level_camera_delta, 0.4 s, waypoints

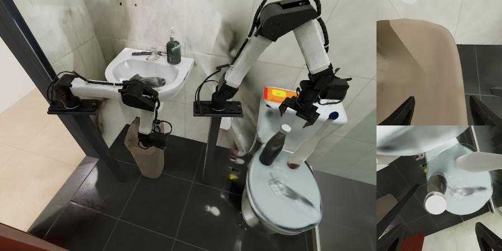R 451 613 535, 7 100 5, 72 -1 -69, 93. L -187 936 671, 11 74 66, 97 5 -22, 75. Camera 600, 0 77 63, 100 0 0

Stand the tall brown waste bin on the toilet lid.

R500500500500500500501 L511502499498501495499
